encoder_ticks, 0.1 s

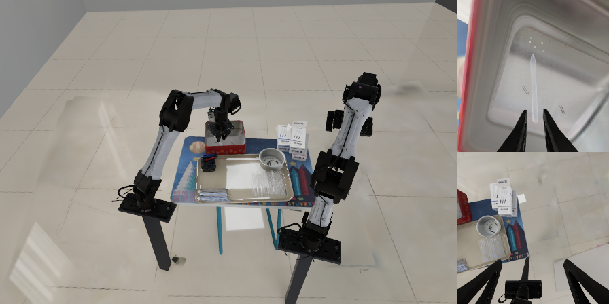R joints -13 76 97 -83 -5 -12, 275 -356 311, 49 -2 -87, 1 -100 2, 95. L joints -24 131 109 -64 -5 -67, 427 138 42, 10 6 -99, 67 -74 2, 25. Camera -599 -182 953, 71 19 -68, 26 -96 0
1904,2909,3155,1104,1990,1911,95,1773,3540,3286,1324,1987,1291,25

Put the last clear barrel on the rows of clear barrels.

1904,2909,3155,1104,1990,1911,95,1774,3539,3279,1332,1998,1293,26
